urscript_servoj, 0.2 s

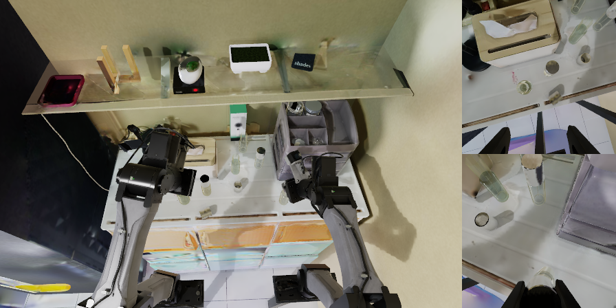R joints -3 63 54 -46 -18 -17, 289 -178 133, 56 29 -78, 36 -93 -9, 31. L joints -14 73 96 -84 1 1, 258 154 259, 47 -12 -88, -26 -97 0, 58. Camera -86 33 903, 55 -3 -84, -5 -100 0
servoj([-0.0567, 1.0939, 0.9484, -0.8061, -0.3167, -0.2933]) # right
rq_move(168) # right
servoj([-0.2529, 1.2712, 1.6770, -1.4604, 0.0134, 0.0093]) # left
rq_move(95) # left

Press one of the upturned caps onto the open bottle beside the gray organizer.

servoj([-0.0405, 1.0976, 0.9414, -0.8121, -0.2942, -0.4911]) # right
rq_move(255) # right
